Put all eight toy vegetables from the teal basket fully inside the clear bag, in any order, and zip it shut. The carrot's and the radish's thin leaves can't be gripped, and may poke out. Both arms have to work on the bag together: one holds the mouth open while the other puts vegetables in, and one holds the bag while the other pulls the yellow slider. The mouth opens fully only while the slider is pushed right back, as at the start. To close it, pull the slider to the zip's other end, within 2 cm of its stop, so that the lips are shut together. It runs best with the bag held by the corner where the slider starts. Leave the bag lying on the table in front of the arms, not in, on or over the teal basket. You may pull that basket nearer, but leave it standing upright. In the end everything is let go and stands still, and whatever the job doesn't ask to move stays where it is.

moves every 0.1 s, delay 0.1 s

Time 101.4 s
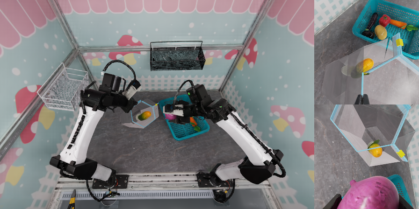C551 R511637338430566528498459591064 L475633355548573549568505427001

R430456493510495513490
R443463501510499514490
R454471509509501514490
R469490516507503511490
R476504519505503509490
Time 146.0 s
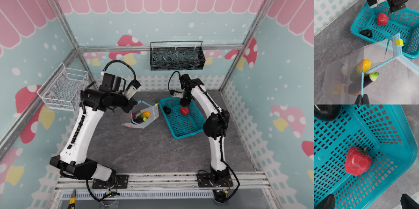C551 R553681398507594533536466587081 L475633355548573549568505427001

R506524486488498496500
R506523487489498496500
R505523487489498497500
R505522489490499497500
R503519491492499498500
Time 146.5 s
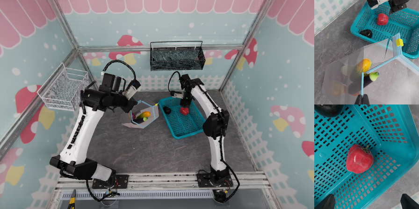C551 R554683397509595529534469589081 L475633355548573549568505427001

R502514493494500499500
R500507495497500500500
R499501498
hold
R498497500
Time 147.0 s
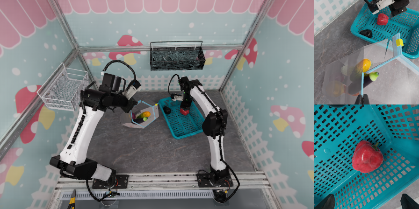C551 R555687395511597524533474591081 L475633355548573549568505427001

R498497501
R498497501
R499497501
R499497501
R499497501
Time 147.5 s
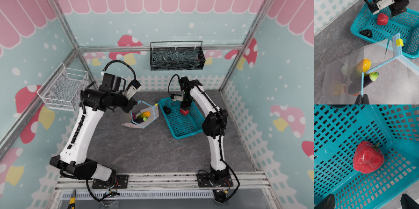C551 R555687395510597523533475591081 L475633355548573549568505427001

R499497501
R500497501
R497506514505499501500
R494514526510499503500
R497534529509499503500
R501549527506499502500
R504549521504499501500
R504545518502499500500
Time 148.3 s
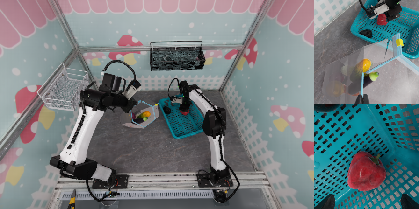C551 R556701399509596527533472590081 L475633355548573549568505427001

R503540513500499499500
R502537508498499499500
R503528503497499499500
R503521501
R502515501498499499492
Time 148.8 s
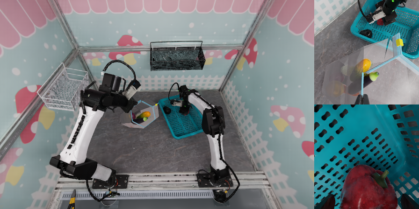C551 R557711401509596526533473590081 L475633355548573549568505427001

R501513501498500499492
R500511501498500499484
R500511501498500499484
R500510501498499499484
R500510501499499499484
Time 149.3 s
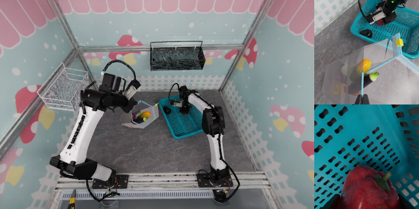C551 R557712401510596525533473590066 L475633355548573549568505427001

R500510501499499499484
R500509501499500499492
R500509501499500499492
R500508501499500499492
R500508501
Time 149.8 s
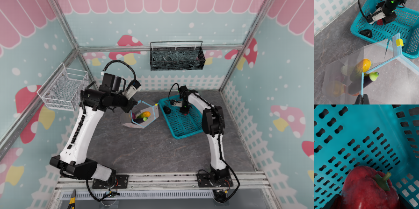C551 R557712402510596525533473591065 L475633355548573549568505427001

R500508500
R501508500
R501508500
R501508500
R501508500
R500508500
R501508500
R501508500
R500508500
R500508500
R501508500
R504497486493500498490
R507487473488500496490
R507463467486500496490
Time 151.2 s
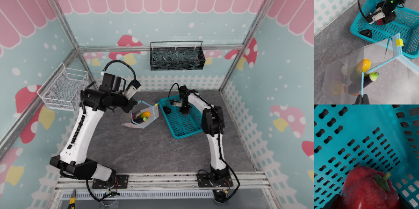C551 R557712402510596525533474591065 L475633355548573549568505427001

R507440461485501496490
R497420476494499500490
R488413489503497504490
R478417484508492512490
R469423474510486518490
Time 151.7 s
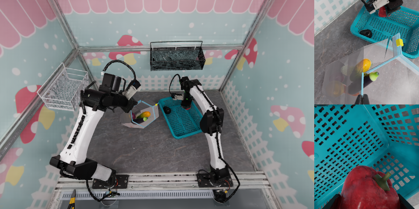C551 R556687402507596525532474591065 L475633355548573549568505427001

R467427448508481521490
R466413435511479524490
R465401430515480527490
R463398433517480528490
R460405433517481528490
